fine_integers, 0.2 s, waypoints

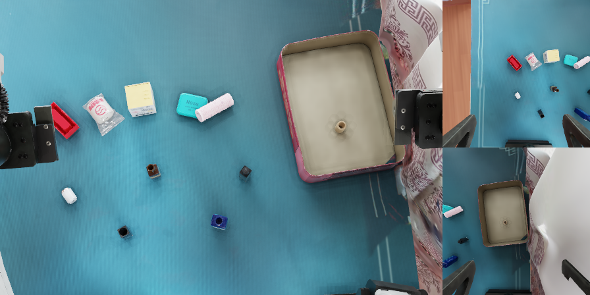R 272 -271 324, 48 0 -88, 0 -100 0, 94. L 277 280 315, 45 1 -89, 2 -100 0, 94. Camera 60 19 1058, 23 -1 -97, -6 -100 0
27192,-27134,32432,-30428,77,-7710,9400,27692,28021,31466,-30545,-371,-7307,9400

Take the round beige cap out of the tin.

27791,-27169,32232,-30428,77,-7710,8600,27692,28021,31466,-30545,-371,-7307,9400
